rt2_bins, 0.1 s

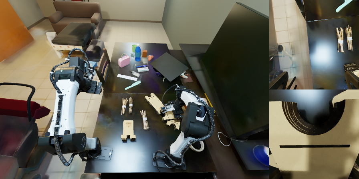R 313 -280 59, -1 0 -100, 97 24 -1, 93. L 273 274 297, 44 -1 -90, 0 -100 2, 94. Camera -111 -1 798, 64 4 -77, 10 -99 3

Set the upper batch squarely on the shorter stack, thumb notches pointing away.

0 128 128 127 128 128 128 0 128 128 128 128 128 128 0
